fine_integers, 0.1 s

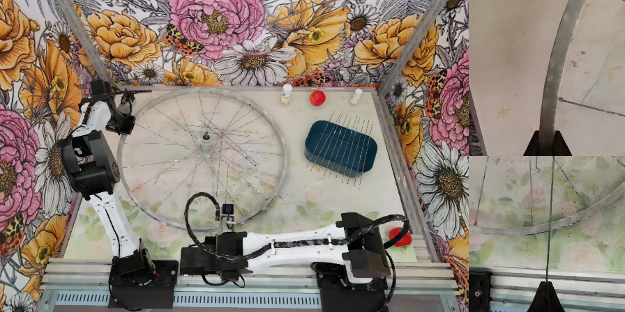R 66 69 132, 45 11 -89, 0 -99 -12, 2. L 485 437 78, 35 0 -94, -23 -97 -9, 13. Camera -124 29 928, 51 1 -86, 2 -100 -1
6640,6869,13242,-29396,405,-7001,161,48533,43750,7794,-30218,3740,-5523,1298

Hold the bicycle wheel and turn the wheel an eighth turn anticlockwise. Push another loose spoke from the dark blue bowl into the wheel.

6134,8564,10643,-29723,573,-6954,0,48533,43750,7794,-30218,3728,-5516,836
